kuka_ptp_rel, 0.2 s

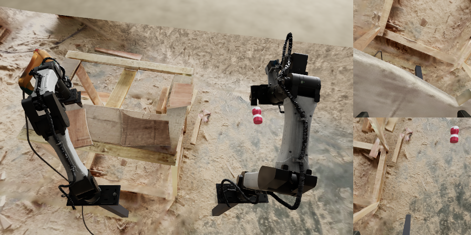R joints -13 76 98 -83 -6 -11, 276 -356 995, 48 -1 -88, -1 -100 1, 94. L joints 21 128 109 -72 1 8, 402 462 751, -1 -2 -100, 22 -98 2, 75. Camera -177 -20 1640, 50 -2 -87, -2 -100 1

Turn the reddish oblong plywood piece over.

L: PTP_REL {A1 0.18, A2 -2.12, A3 -3.32, A4 1.52, A5 0.07, A6 0.47}
L: GRIP(75.5)
